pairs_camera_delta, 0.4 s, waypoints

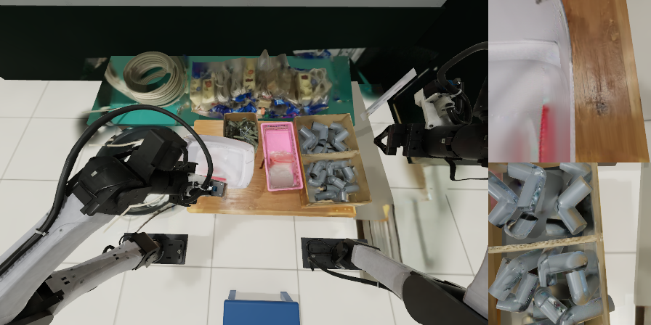R 365 -51 452, 1 -13 99, 100 3 -1, 92. L -102 61 517, 50 18 85, -14 98 -12, 3. Camera 724, -1 -35 -94

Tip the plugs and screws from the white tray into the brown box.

R: position x=+0 y=+0 z=+0 | L: position x=+9 y=+44 z=+6 rotation rx=-13.0 ry=+16.6 rz=-6.5 grip=-1
